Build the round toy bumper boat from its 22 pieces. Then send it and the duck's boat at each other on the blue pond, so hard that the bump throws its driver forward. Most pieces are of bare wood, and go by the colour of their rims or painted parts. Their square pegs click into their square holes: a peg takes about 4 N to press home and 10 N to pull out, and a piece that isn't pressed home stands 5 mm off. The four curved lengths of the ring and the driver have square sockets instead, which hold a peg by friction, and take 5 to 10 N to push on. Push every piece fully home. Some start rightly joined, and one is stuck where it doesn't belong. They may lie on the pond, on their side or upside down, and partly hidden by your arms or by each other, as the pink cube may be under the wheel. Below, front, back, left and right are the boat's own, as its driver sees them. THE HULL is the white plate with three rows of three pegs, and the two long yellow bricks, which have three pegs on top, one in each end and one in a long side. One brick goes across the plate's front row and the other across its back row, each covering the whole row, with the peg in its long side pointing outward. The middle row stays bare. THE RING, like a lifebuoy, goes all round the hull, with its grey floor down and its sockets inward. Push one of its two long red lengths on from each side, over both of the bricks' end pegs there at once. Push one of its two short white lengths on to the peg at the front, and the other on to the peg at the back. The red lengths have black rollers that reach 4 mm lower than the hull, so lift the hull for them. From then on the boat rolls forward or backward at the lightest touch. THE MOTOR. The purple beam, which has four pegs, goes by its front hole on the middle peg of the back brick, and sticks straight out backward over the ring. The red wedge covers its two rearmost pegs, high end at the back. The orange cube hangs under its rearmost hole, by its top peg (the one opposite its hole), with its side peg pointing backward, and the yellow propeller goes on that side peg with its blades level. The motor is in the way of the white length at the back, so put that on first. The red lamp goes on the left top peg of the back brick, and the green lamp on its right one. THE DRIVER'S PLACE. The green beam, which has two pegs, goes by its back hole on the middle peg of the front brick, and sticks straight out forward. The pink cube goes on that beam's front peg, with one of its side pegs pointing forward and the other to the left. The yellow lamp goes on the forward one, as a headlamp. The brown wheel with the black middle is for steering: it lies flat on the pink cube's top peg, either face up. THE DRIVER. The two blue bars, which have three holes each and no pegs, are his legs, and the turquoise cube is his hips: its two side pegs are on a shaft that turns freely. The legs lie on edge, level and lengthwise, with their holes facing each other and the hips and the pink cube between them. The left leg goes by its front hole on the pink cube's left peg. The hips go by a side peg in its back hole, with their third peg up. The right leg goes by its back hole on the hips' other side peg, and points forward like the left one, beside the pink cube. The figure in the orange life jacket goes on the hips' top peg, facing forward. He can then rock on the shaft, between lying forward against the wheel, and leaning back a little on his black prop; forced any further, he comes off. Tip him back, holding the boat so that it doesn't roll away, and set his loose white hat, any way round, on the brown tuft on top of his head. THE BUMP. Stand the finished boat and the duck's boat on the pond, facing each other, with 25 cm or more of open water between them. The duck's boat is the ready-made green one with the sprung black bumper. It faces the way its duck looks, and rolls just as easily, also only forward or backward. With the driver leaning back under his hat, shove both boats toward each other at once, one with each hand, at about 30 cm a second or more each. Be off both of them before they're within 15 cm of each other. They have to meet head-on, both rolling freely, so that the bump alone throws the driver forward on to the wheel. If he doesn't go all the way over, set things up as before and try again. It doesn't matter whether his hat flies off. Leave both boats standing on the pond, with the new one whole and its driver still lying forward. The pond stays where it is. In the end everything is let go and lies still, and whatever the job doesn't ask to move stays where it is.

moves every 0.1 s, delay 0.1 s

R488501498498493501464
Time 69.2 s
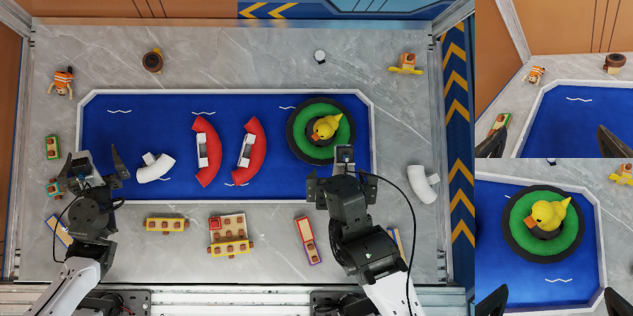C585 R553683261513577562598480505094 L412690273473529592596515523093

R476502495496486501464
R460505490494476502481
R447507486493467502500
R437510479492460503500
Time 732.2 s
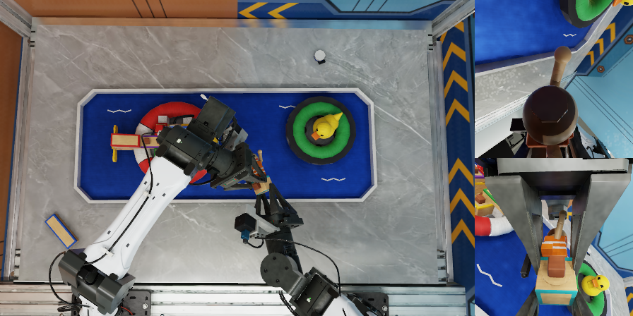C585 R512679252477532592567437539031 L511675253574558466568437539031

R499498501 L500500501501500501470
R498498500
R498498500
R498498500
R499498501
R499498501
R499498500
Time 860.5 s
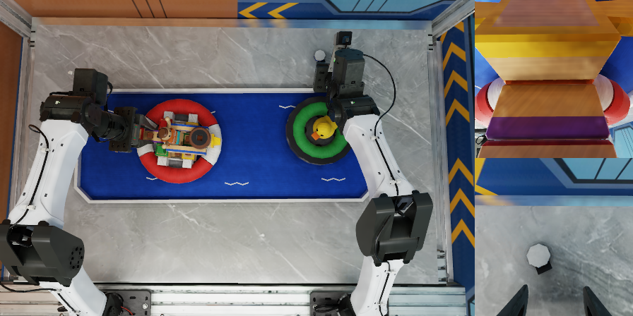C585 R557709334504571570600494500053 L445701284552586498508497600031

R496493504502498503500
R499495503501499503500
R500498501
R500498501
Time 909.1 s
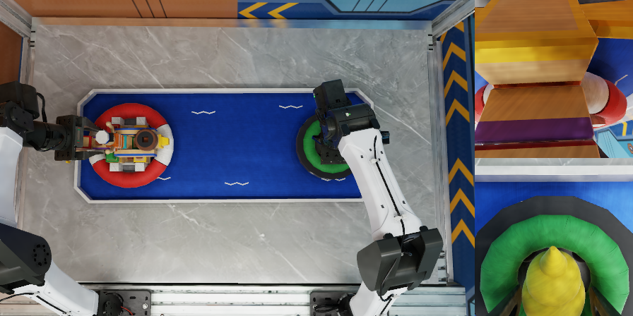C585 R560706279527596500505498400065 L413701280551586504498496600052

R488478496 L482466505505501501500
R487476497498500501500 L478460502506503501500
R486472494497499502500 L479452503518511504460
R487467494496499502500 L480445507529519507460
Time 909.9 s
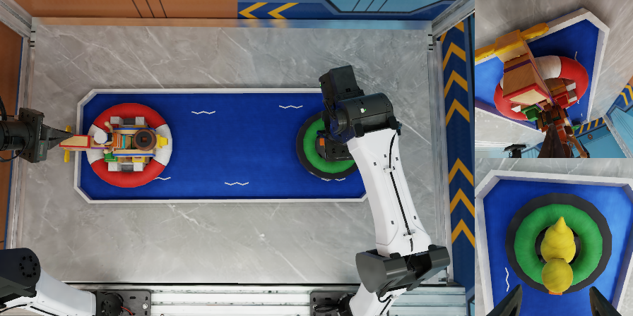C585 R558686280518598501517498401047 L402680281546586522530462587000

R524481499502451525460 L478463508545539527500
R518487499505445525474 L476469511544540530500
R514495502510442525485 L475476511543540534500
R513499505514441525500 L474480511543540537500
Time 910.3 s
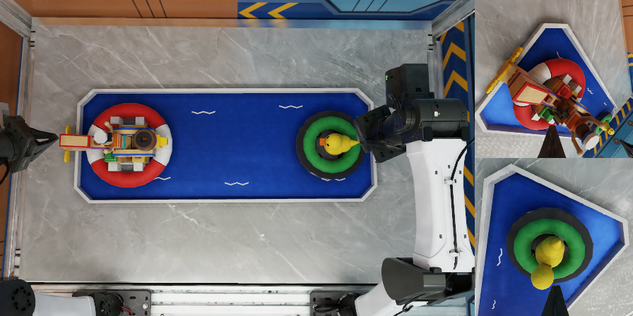C585 R568681278496600504549506413000 L398676278541585534562447559000

R514504508520442525500 L474490510541539539500
R515507511525443524500 L473497512540538540500
R516514511530445522500 L476508513535531536500
R518516513536447521500 L479515514531526532500
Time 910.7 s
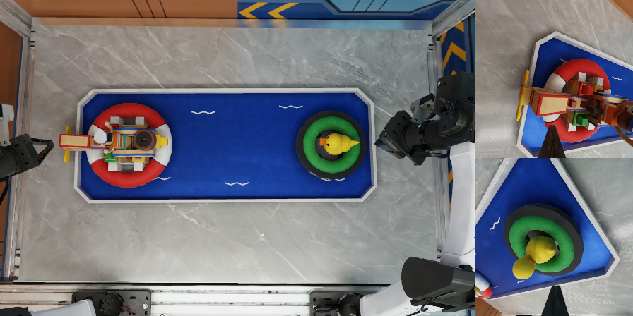C585 R579683277467594509582533453000 L392685274532584545591460511000

R516528513538452519500 L483516515524517524500
R516536514540457516500 L485514517520511518500
R507543512533468512500 L486503519517506513500
R500544513527476509500 L487499519515503510500
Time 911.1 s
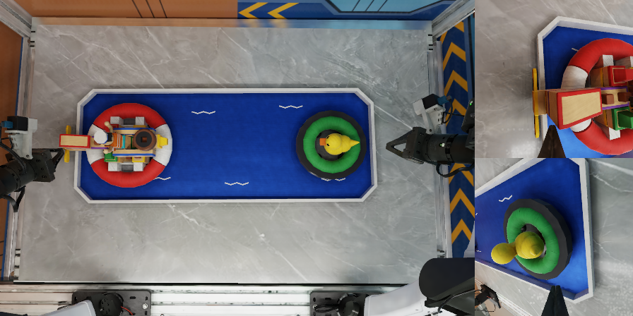C585 R587692275448583519584554498000 L391698272528583548596472494000

R490539515519484507500 L488497518512501508500
R483535517514490506500 L489499515510501506500
R484532516510494505500 L492494515509501504500
R487531514507496505500 L496488515509501503500
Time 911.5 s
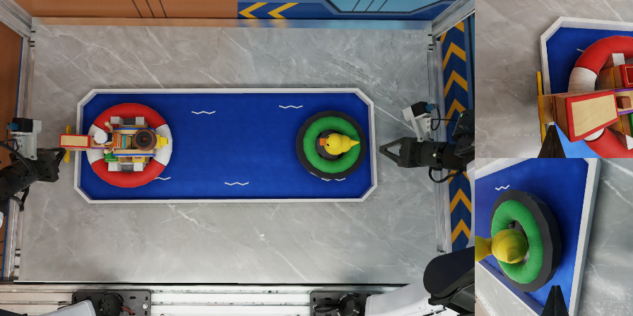C585 R585702276443579522582555513000 L390701273526582551596475491000

R491528513506497504500 L496485514509500502500
R494526510505498504500 L496485514509500502500
R496517508505498504500 L496485513509500502500
R498510507505498503500 L497485513508500502500
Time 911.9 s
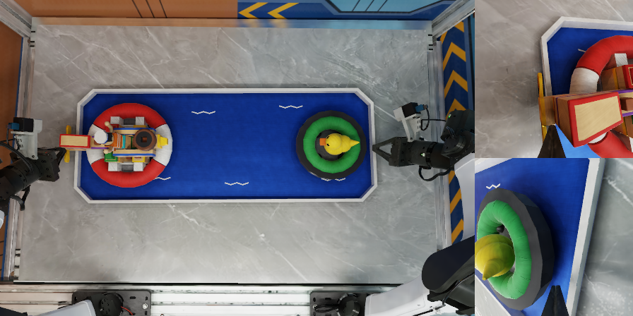C585 R585707277444579523583554515000 L390701274525582551597476491000

R498506506504498503500 L497486512508500502500
R496506505503498504500 L497486512508500502500
R495506505503498504500 L496486512508500502500
R495506505503498504500 L496486512508500502500
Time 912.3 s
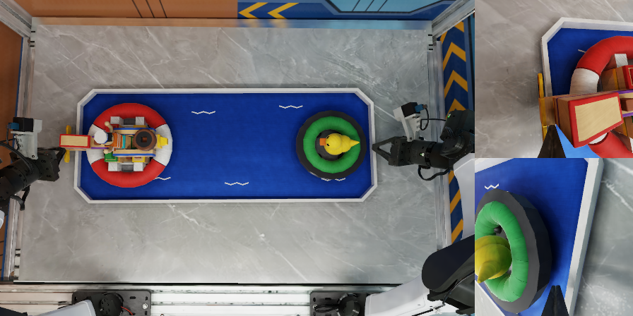C585 R585707278444579524583553517000 L390701274525582552597476491000

R495506505502499504500 L496486512508500502500
R495507504502499504500 L497486512508500502500
R495506505502499504500 L497486512508500502500
R495506504502499504500 L497487511507500502500
R495507504502499504500 L498487509507500501500
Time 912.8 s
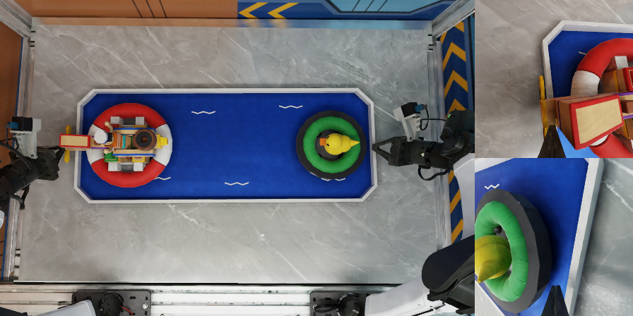C585 R585707278444579524583553517000 L390700275525581553597477491000

R496506504502499504500 L498488509506500501500
R495506504502499504500 L498488508506500501500
R495506504502499504500 L498488508506500501500
R495507504502499504500 L498488508506500501500
R496507504502499504500 L499488509506500501500
R495506504502499504500 L499488509506500501500
R495507504502499504500 L498488508506500501500
R495506504502499504500 L498488508506500501500
R495506504502499504500 L498488508506500501500
R495506504502499504500 L499488508506500501500
R495507504502499504500 L498488508506500501500
R495506504502499504500 L499488508506500501500
R495506504502499504500 L499488508506500501500
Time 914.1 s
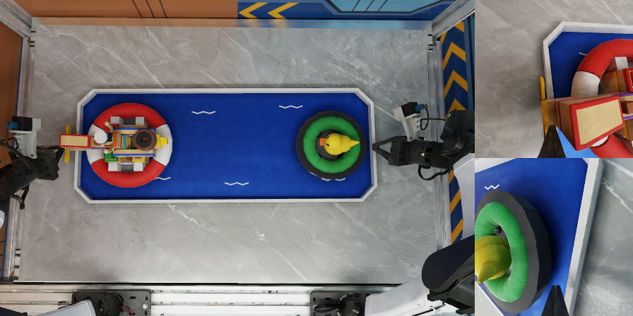C585 R585707278444579525583553517000 L390700275525581553597477491000

R495507503501499504500 L499488508506500501500
R495507502501499504500 L498488508506500501500
R495506502501499504500 L498488508506500501500
R496506502501499504500 L499488507506500501500
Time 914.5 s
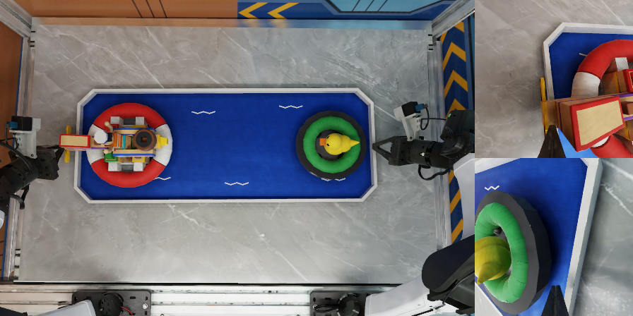C585 R585707279444579525583553517000 L389700275524581553597477491000

R495507502501499504500 L500489507505500500500
R495507502501499504500 L500489506505500500500
R495506502501499504500 L499489506505500500500
R495506502501499504500 L500489506505500500500
R492509502501498505500 L501485509506501500500
R489511502501497506500 L502483511507501501500
R488512502502497506500 L502482512508502501500
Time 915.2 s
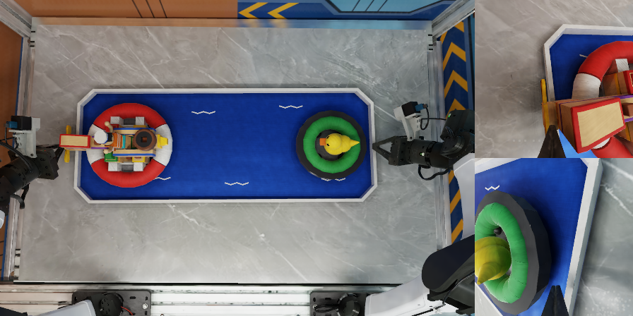C585 R585708279444579525583553518000 L389700275524581554597478490000

R489512502501497505500 L501482512508501501500
R489510502501498504500 L502484512507501500500
R492507503501498504500 L501487509506501500500
R494505502501499503500 L500490507504501500500
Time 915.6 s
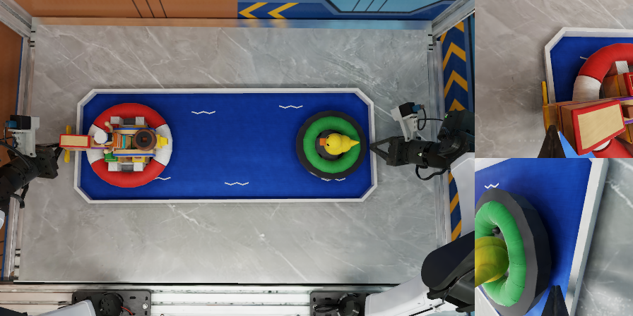C585 R584709279443578524582554518000 L389700276524580555597478490000

R496504502501500503500 L499492505503500500500
R497503502501500503500 L499493505503500500500
R497503502501500503500 L499493504503500500500
R497503501501500503500 L499493505503500500500
R496503501501500503500 L500493505503501500500
R496504501501500503500 L500493505503501500500
R496503502501500503500 L500493505503500500500
R496503502501500503500 L500493505503500500500
R496503502501500503500 L500493505503500500500
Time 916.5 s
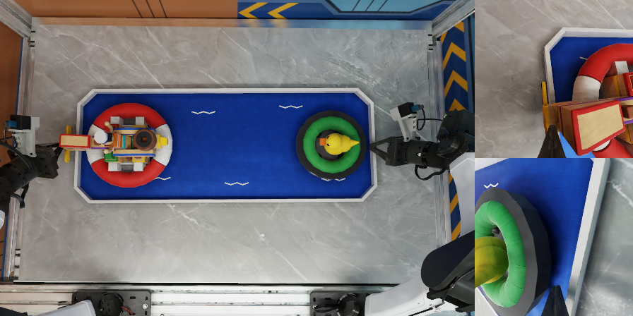C585 R584709278443578524582554518000 L389699276524580555597478490000

R496503502501500503500 L499493505503500500500
R496503502501500503500 L499493505503500500500
R496503502501500503500 L499493505503500500500
R496502501500500503500 L499493505503500500500
R497502501 L500493505503501500500
R498503500 L500493505503501500500
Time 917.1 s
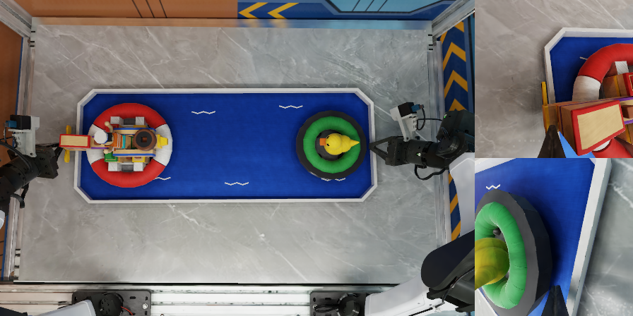C585 R584709279442577525582555519000 L389699276524580555597478490000

R499503500 L500493504
R499503500 L499493504
R499503500 L499493504
R498503500 L499493504
R499503500 L500493504
R499502500 L500494504
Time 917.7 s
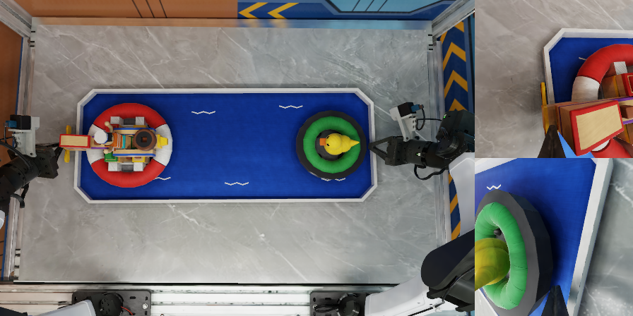C585 R583709279442577525581555519000 L389699276524580555597478490000

L499494504
L499494504
L499494504
L499494504
L499494504
L499494504
L499494504
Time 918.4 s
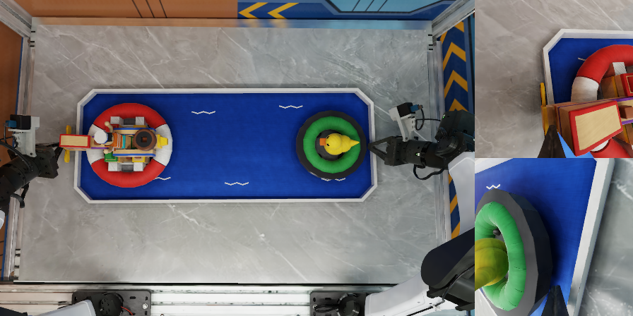C585 R583710279441577525581556519000 L389699277525579556597477489000

L499495503
L500497502
hold
hold
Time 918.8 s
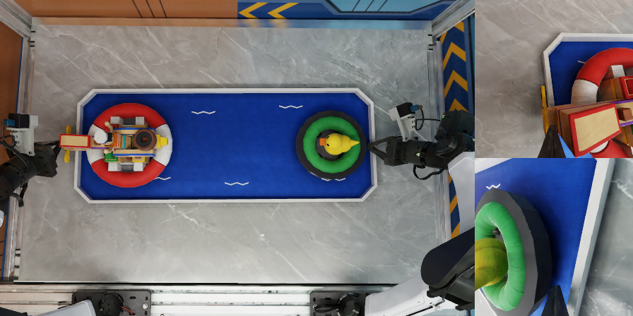C585 R583710279441577525581556518000 L389698277524579557597478489000

R496499501 L503498500
R492499501 L507499500
R454499500 L548499500
R416499500 L588499499
R425496500 L578500497
R453488505504500500500 L546500498
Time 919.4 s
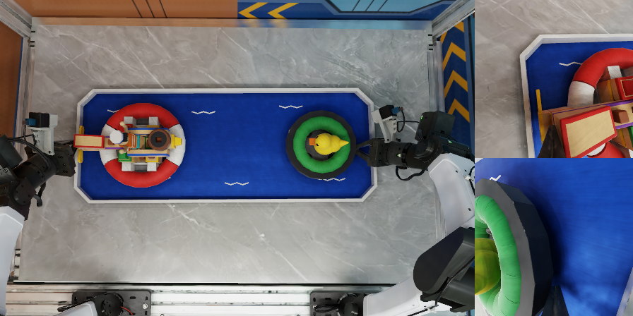C585 R563713275439578517579558518000 L412697277529578555596478481000

R497441513507504499500 L494457500500492500500
R524399511507507498500 L475416498499490502500
R529379508507504498540 L471394498499494502540
R528381500506501498540 L471398492499496502540
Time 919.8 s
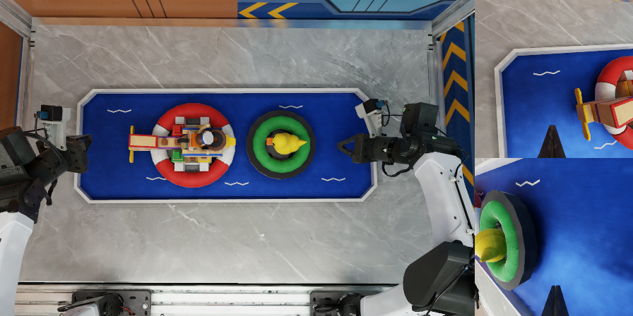C585 R564692283441576526580556519015 L409674283525574562597480485013

R522423485499499499540 L476448479491498500540
R516461477492499501521 L484490474485499498521
R507490478490498501513 L495516479484501496514
R502503485492498501500 L499523485486501497500
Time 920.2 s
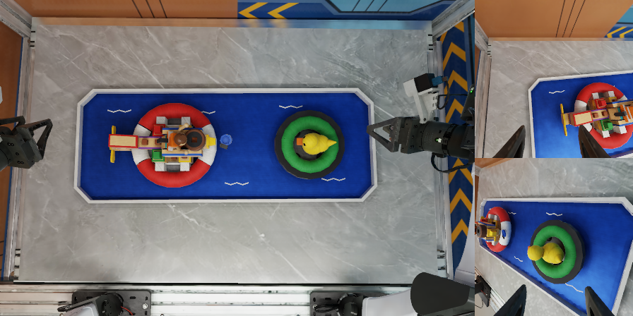C585 R571670282441576528581555519059 L401654280522574564598482488058

R500505490496498500500 L501519490490501498500
R501501495 L500512494494501499500
R501500497 L499509497496500499500
R502500498 L498508498496500500500
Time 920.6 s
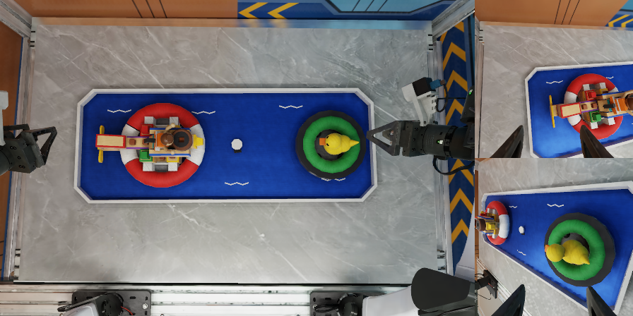C585 R571671280440576525580557518059 L402657278524577560597479488059

R502500498 L498508498497500500500
R502500498 L498508498496500500500
R502500499 L498509498497500500500
R502500499 L498509498497500500500
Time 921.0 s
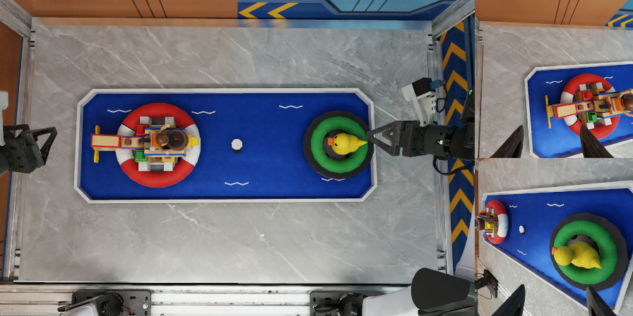C585 R571671280440576525580557518059 L402657278524577560597479488059

R502500499 L498509499497500500500
R502500498 L498509499497500500500
R502500499 L498509499497500500500
R502500499 L498509498497500500500
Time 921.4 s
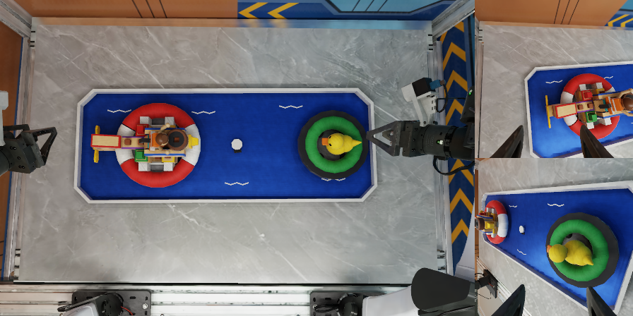C585 R571671280440576525580557518059 L402657278524577559597479488059

R502500499 L498509498497500500500
R502500499 L498508499497500500500
R502500499 L498509499497500499500
R502500499 L498508498497500499500
R502500499 L498508498497500499500
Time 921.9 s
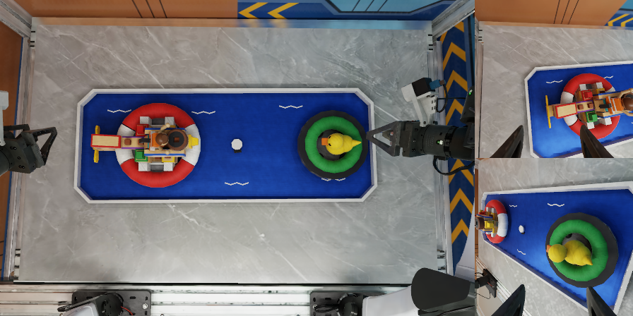C585 R571671280440576525580557519059 L402657278524577559597479488059

R502500499 L498508498497500500500
L498508498497500500500
L498508498497500500500
L498508498497499500500
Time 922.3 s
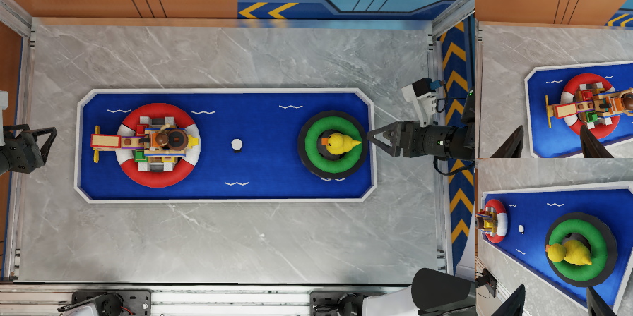C585 R571672280440577524580556519059 L402657278524577559597479488059

L498508498497499500500
L498508498497499500500
L498508498497499500500
L498508498497499500500
R500498499 L498507498497499500500
R500498499 L498507498497499500500
R499498499 L498506499
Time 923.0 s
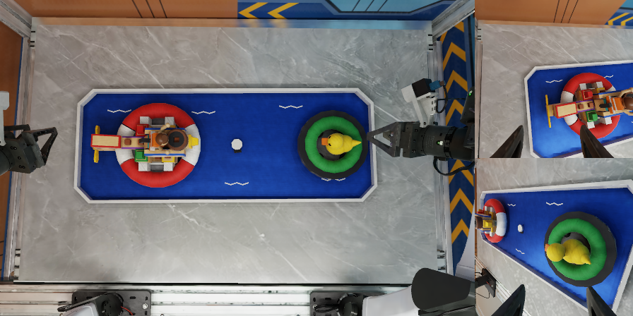C585 R571672280441577524580556519059 L402658278524577559597479488059

R499497500 L498504499
R499497500 L498504499
R499497500 L498503499
R500496500 L498503499
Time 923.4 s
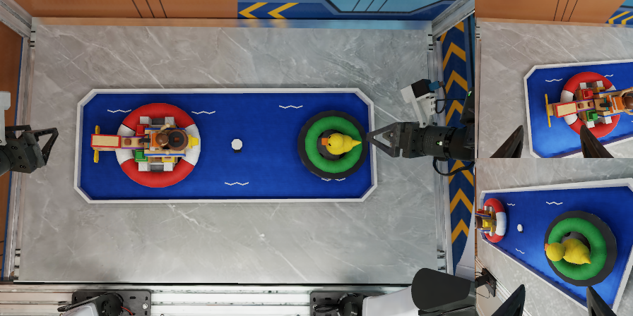C585 R571672279441577524580556519059 L402658278524578558597479488059

R499497500 L498503499
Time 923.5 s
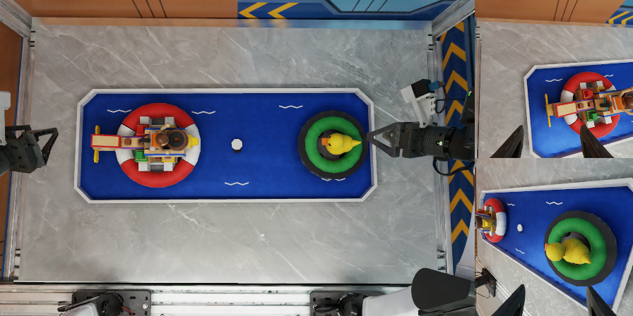C585 R571672279441577524580556519059 L402658278524578558597479488059

done
